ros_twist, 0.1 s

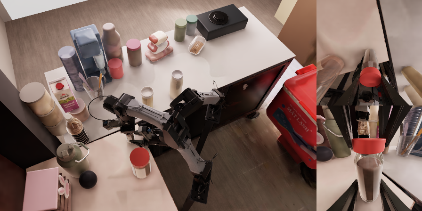R 391 107 39, 99 14 -2, 14 -99 2, 46. L 401 109 122, 1 0 -100, 35 -94 1, 41. Camera 125 590 1209, 14 -51 -85, -96 -26 0

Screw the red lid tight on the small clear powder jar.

right_twist: {linear: {x: 0.002, y: -0.004, z: 0.001}, angular: {x: 0.00, y: 0.00, z: 0.00}}
right_gripper: {position: 0.043}
left_twist: {linear: {x: -0.003, y: -0.009, z: 0.000}, angular: {x: 0.00, y: 0.03, z: -1.58}}
left_gripper: {position: 0.031}
